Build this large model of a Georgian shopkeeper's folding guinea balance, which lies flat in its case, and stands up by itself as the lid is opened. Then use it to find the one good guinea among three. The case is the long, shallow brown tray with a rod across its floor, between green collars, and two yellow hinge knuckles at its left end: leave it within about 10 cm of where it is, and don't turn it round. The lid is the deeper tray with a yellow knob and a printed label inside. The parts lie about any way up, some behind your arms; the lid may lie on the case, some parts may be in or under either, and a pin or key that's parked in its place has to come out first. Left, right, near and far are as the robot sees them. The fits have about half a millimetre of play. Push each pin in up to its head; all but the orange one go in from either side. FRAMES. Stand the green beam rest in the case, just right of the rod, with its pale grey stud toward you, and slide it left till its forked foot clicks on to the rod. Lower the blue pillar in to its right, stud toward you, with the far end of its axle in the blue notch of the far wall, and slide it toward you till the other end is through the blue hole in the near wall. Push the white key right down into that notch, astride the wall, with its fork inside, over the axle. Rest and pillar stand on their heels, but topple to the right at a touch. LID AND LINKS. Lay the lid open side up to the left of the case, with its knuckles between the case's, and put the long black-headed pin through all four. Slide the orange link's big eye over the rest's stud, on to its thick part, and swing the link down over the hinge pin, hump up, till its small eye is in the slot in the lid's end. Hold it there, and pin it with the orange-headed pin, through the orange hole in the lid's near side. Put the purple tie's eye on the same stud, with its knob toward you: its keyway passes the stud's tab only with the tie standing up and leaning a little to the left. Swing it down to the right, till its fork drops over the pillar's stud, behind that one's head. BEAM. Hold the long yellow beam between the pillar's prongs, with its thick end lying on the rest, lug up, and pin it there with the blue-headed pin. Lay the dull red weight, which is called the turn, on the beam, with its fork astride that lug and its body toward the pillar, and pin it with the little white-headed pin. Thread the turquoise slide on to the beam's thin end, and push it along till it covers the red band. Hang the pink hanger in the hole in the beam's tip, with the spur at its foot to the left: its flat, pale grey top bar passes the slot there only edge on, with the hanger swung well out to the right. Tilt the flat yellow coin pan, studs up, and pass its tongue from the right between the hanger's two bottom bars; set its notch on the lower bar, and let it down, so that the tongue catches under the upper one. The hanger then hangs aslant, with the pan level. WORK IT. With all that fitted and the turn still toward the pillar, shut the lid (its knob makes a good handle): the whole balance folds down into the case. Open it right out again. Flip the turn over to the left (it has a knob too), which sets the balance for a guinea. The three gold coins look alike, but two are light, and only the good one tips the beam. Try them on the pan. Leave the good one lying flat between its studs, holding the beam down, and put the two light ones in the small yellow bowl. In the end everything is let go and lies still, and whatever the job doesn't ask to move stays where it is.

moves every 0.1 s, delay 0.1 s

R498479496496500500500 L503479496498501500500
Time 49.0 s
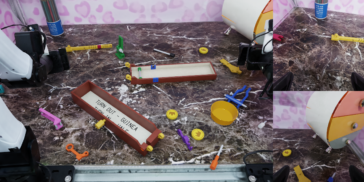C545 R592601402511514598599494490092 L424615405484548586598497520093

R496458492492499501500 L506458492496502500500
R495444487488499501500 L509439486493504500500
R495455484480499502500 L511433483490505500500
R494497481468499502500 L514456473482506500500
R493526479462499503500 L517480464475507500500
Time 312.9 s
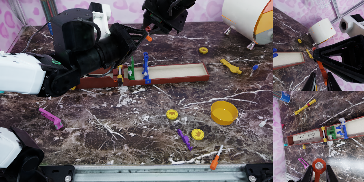C545 R504577384456579543583554485019 L502573373573512568545418465020

L494505505498495504500
L494505505498495503500
L494505505499496503500
L494505505499496503500
L494505505499496503500
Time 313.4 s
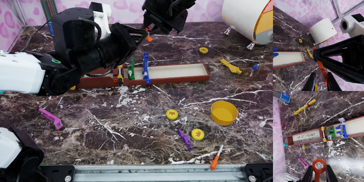C545 R504577384457579543583554485019 L502573373572513568546418466020

L494505505499496502500
L495505504499497502500
L496505503499497502500
L496505503
L497504503
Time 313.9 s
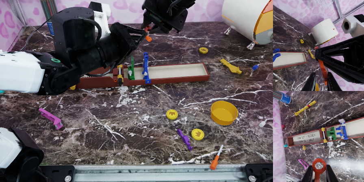C545 R504577384457579544583554485019 L501574374570515570549419468020

R500500498 L498501502
R499501497
R499501497 L500498501
R499501497 L500498500
R499501498
R499501498 L500498500
R499501498 L500498500
R500501498
R500501498
R500501498 L500498500
R500501498 L500497501499499499500
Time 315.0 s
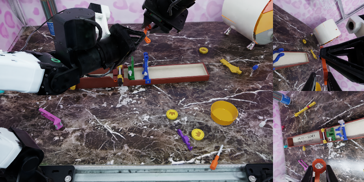C545 R504577384457579545583554485019 L501575374569516570550419469020

L501497502498498499500
L501496502496497500500
L501495503495496500500
L501495503494495500500
L503495501494496500500
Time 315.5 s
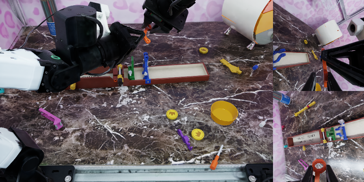C545 R504577384457579544583554485019 L500575375566519572552419474020

L504495500494497500495
L505494500494497500495
L505495499496498499500
L505497498497499499500
L506498496498501499495
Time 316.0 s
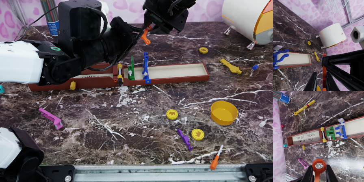C545 R504577384457579543583553484019 L500574377562523575554418480016

L506498496498502499495
L506498496498502499493
L505499497499502500494
L504500497499502500495
L504501498499502500495
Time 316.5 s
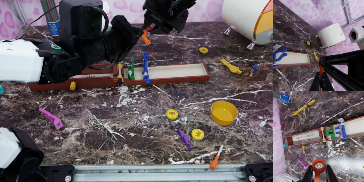C545 R504577384457579543583553484019 L501573376562523575553418481005

L503501498
L503501498
L503501498500502500505
L503501498
L503501498
R499499501 L503501498
R499499501 L502501498
R499499501 L502501499
R499499501 L502501499
R499499501 L502501498
R498499501 L501501498
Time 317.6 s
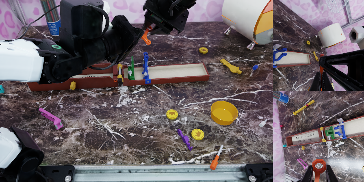C545 R505577384458580543583553484019 L501573376562523574553417481005

R498499501
R498498501
R498498501
R498499501
R498499501 L500501499500500500514
R498498501 L500500499500500500507
hold
L500496501
R502501499 L499497501
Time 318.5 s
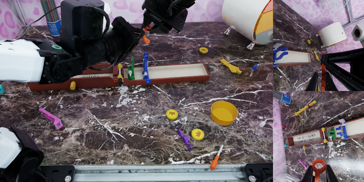C545 R504577384457579544583554485019 L501574376563525574554418482012

L499497501
L500497500
L500497499
L500498498
L501498497
L501498496
L500497497
L499497498
L499496500501499499495
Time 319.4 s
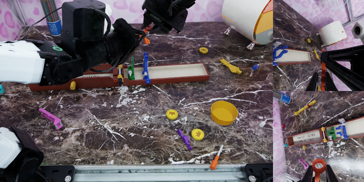C545 R504577384457579543583554485019 L502575375563525573554418481012

L499496500501499499495
L498497500500499499495
L497498501500499500495
L497498501500499500495
L498498500
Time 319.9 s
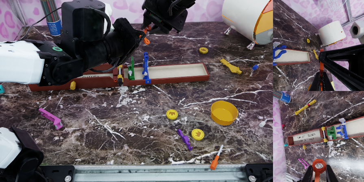C545 R504577384456579543583554485019 L502574375564524573554418481005

R502500501 L499499500500499499505
R502500501
R502501501
R502500501
R502500501
R502501501
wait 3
L500499501500499500514
L500499501500499500506
hold
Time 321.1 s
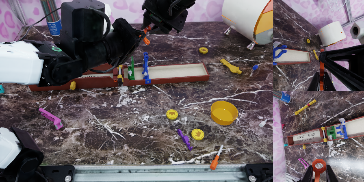C545 R504576384457579545583554485019 L501574375562524575553417482015

R498502498 L502499499
R497502498 L502500498
R497502499 L502500498
R498502499 L502500499
R498502499 L500499500
R497501498 L499499500
R497502498 L498498500
R498501499 L497497501
L497497501
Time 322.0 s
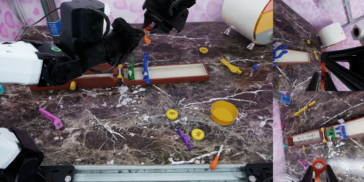C545 R504576384457579544583554485019 L501574375562524574553417482012

L498498501
L499498502501500500495
L499498502501500500495
L498499502501500501495
L498500503500499501495
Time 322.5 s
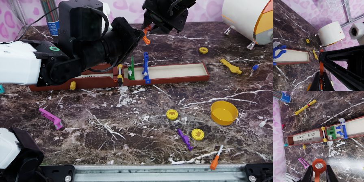C545 R504576383456579543583554485019 L501573374564524574553417481005

L498500502
L498500502
L498500502500499500505
L498500502
L498500502
L499499502
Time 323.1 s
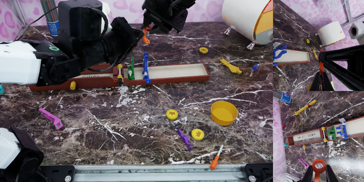C545 R504577384456579543583554485019 L501573374564524573553418480005

L499500501
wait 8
R500501500500500500514
R500501500500499500511
R505493497500499500507
R509485494 L503499498
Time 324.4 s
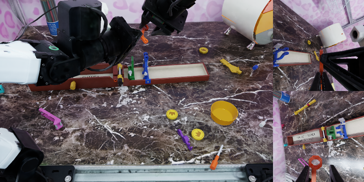C545 R504577383457579543583553485030 L500573376562524575554418482005

R514475489 L504499498
R518465486 L505499497
R515468488502499503500 L505499497
R509477492502499503500 L505499497
R504490496 L504499497
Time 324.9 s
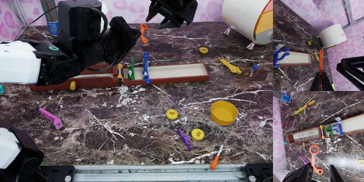C545 R509569380457579543583553485030 L499573376561524576554418482005

R501497498 L504498497
R499496499 L503498497
R498496500 L503498498
R498495500 L501498499
R499495500 L501498500
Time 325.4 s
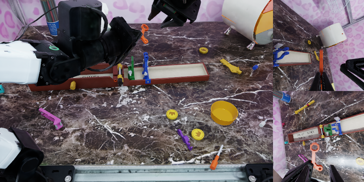C545 R509569379458580542584552485030 L500574375562524575554418482005

R499496500 L500498500
R499496500
R499497500
hold
hold
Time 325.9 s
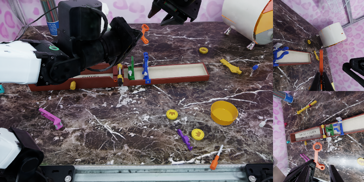C545 R509567379456579543583554486030 L500574375562524574554418482005

R499503500
R500503500
R500503500
R500503500
R500502500
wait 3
R502507495501495498500 L498505501502505505500
R505512491502489497500 L496510503504511510500
R507515485503482495500 L495515503505515514500
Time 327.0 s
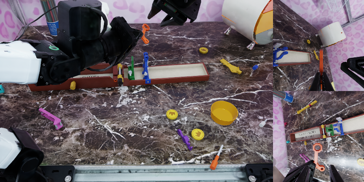C545 R510571378456580541585552489030 L500573376564524573555419478005

R508509483505479495500 L495519502505518517500
R507505482507476495500 L498524498504521519500
R506506481508475494500 L499527497504522520500
R507508481508475493500 L499525497504523520500
R507510481507475493500 L500522497505523519500
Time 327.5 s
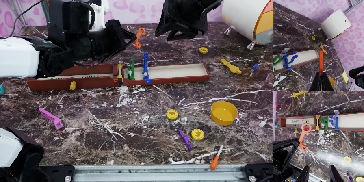C545 R514576371454582533589544514030 L496579378572532562563433461005

R507511481507475493500 L499520497505523519500
R508511480507475493500 L498522497504523518500
R508511479507474493500 L497523497504523519500
R508511477506474493500 L496524496504523518500
R508512477506473492500 L496524495504523518500
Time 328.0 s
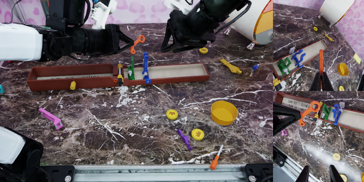C545 R517581365453584526584534543030 L494585380577543547564452440005

R510514476505474491500 L494524495503523518500
R511515476505474491500 L494524495503522518500
R512515475505474491500 L493525494503522518500
R511514474505474491500 L492526493503522518500
R511514473504473491500 L491526493502522518500
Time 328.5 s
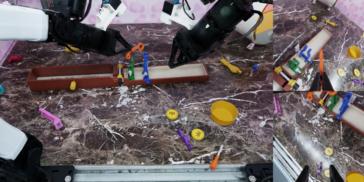C545 R521587358455588519570521568030 L492591382576556533555471422005

R511515473504473491500 L490526493502522518500
R512516474504473491500 L490525493501522518500
R512516473504474491500 L489526492501521518500
R512515473504474491500 L488526492500521518500
R512515474504474490500 L488527491500521519500
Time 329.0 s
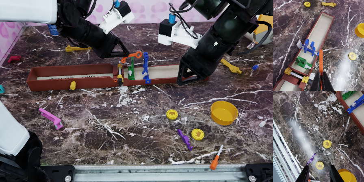C545 R525593351460591512547510588030 L490596384570569520537489408005

R513515475504474490500 L487527492500520519500
R514516476504475489500 L486527492500520519500
R516517476505475489500 L486527491500520520500
R516516477505475489500 L486527491500520520500
R517516477505475489500 L485527491500520520500
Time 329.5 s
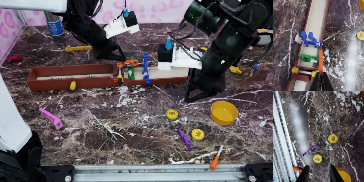C545 R528599343467594506519500598030 L486603386558581512516503401005

R516516478505475489500 L488522489498514515500
R517516478505476489500 L491517487495509511500
R517516478504476489500 L494512487494504507500
R518516478504476489500 L495509488493502505500
R518516478505476488500 L496509489493501503500
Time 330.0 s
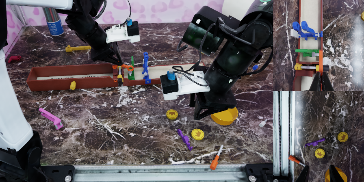C545 R531605335475597504488492599030 L484606387550586509504509400005

R518516478505476488500 L497509489492501503500
R518515479505476488500 L498508490493500502500
R519515480505477489500 L499505493495500502500
R519516481505477488500 L499502495
R519515481505477488500 L499500497
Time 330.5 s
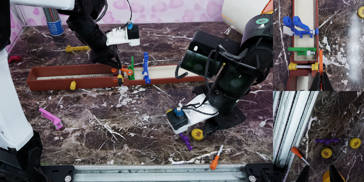C545 R535611328484599505457488590030 L483608384548588504502503400005

R518515481505477488500
R519516482505477488500
R516511488504484491500
R515509490504486492500
R513508491504487492500
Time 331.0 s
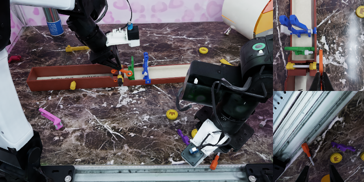C545 R538616321492599508434489575030 L483608384547588503502503400005

R513509489503486492500
R512507492502491493500
R511506494502492493500
R511506494502493493500
R512507493502492493500
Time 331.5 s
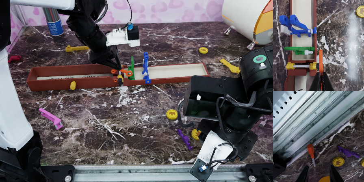C545 R540618318494599510424489564030 L483608384547588503502503400005

R513508493502492492500
R513508493502492492500
R512506494502493493500
R511504496501495494500
R510503498501498494500
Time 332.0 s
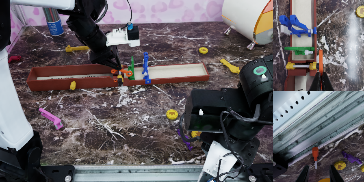C545 R541620316496599512418490557030 L483608384547588503502503400005

R509502499500499495500
R509502499500499495500
R509502499500499495500
R509502499500499495500
R509502499500500495500
R507501500500500496500
R505500500
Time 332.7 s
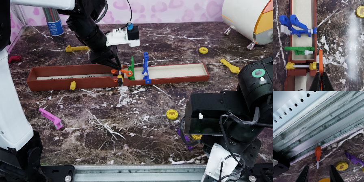C545 R543620315500599512417493556030 L483608384547588503502503400005

R502500500
hold
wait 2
R499507502501501501500
R499515504501502500500
R498514504
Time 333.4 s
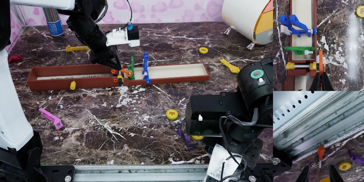C545 R545622316503599513417495556030 L483608384547588503502503400005

R495514505
R492512505501502504500
R494512505501502504500
R494511504501501503500
R493509504501501503500
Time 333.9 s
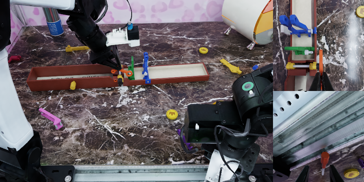C545 R545627316504599513418496557030 L483608384547588503502503400005

R493508503500501503500
R494508503500501503500
R494508503500501503500
R494507503
R495506503
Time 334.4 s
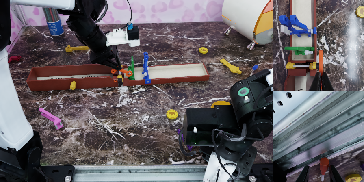C545 R545630317504599514418496557030 L483608384547588503502503400005

R495506503
R495504502
R495503502
R495501502
R496501502
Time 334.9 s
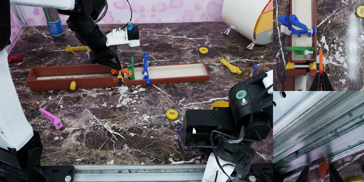C545 R545632317504599514418495557030 L483608384547588503502503400005

R496501501
R496501501
R497501501
R498501501
hold
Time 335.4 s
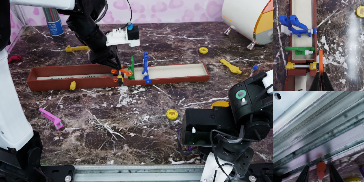C545 R544632317502599514419494558030 L483608384547588503502503400005

hold
R500500500500500500495
R501500500500500500495
R501500500500500500490
R501500500500500500490
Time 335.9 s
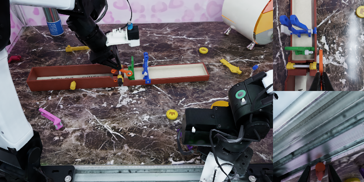C545 R544632318502599514418494558022 L483608384547588503502503400005

R500499500500500500490
R500499500500500500491
R500499500500500500493
R500499500500500500494
R500499500500500500495
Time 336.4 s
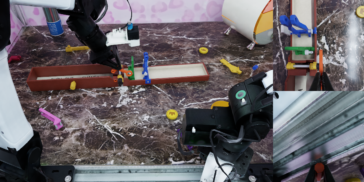C545 R544632318502599514418494557012 L483608384547588503502503400005

R500499500500500500495
R500499500500500500505
hold
hold
hold
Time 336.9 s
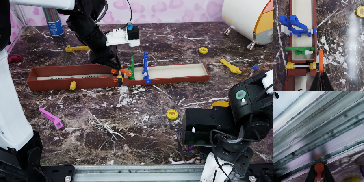C545 R544632318502599514418494557012 L483608384547588503502503400005

R500499500500500500514
R499499500500500500508
hold
hold
hold
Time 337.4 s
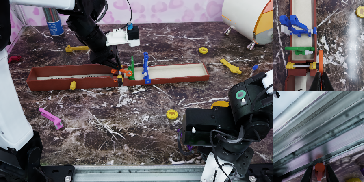C545 R544632317502599514418494557020 L483608384547588504502503400005

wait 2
R498500500
R499501500
R499502500
R499503500
R499503500
R500503500
R499503500500500500495
R499503500500500500495
R500503500500500500491
R500502500500500500492
R501501500500500500494
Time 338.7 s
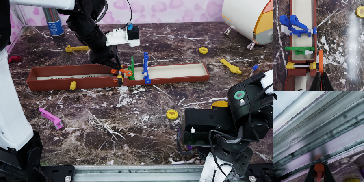C545 R544632318502599514418494557012 L483608384547588504502503400005

R501501500500500500494
R501501500500500500495
R501501500500500500495
R501501500500500500505
hold
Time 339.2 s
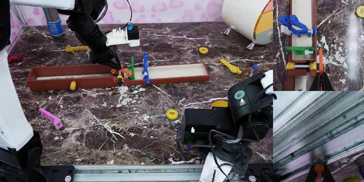C545 R543632318502599514418494557012 L483608384547588504502503400005

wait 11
R501487500
R500473499
R500459501500503500500
R499449503500507501500
R503463507499514500500
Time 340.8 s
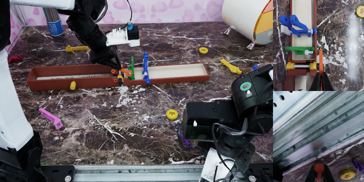C545 R541624318498599514419490558012 L483608384547588504502503400005

R509479509498521498500
R511492510497525497500
R506494509497526499500
R501494509497526501500
R498494509497526502500
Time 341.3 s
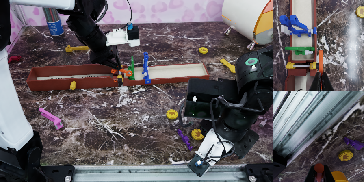C545 R545621323503599513438492578012 L483608384547588504502503400005

R496494509497527502500
R495494509498527503500
R494494509498527504500
R493493510498527504500
R492493511498528505500
